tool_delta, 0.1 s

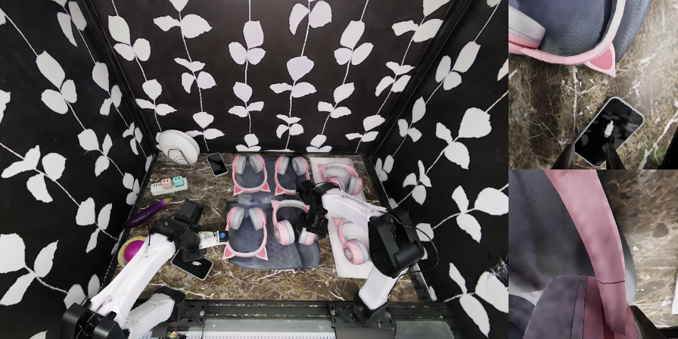R 223 832 363, -3 99 -13, 95 -2 -32, 57. L -169 780 293, 17 97 19, 18 16 -97, 30. Camera 897, 1 77 64, 100 -2 0

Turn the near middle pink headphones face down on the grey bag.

R492511503495494502460 L479517513488489514499
